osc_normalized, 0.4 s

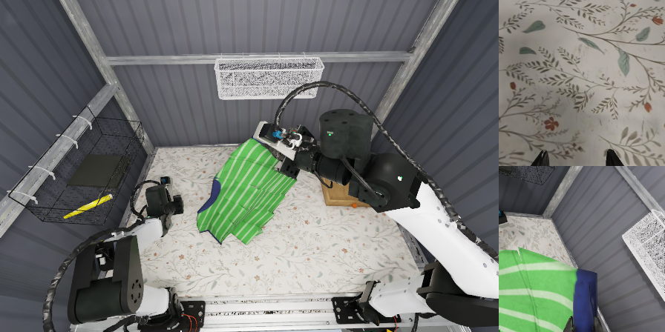R 291 11 459, 68 67 -30, 69 -44 57, 11. L 381 364 64, 75 10 -65, 12 -99 -1, 40. Camera -54 60 794, 64 -1 -77, -2 -100 -1

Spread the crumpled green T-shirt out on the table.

[-0.018, -0.004, -0.003, 0.041, 0.085, -0.038, 1.00, 0.000, 0.000, 0.000, 0.000, 0.000, 0.000, 0.14]
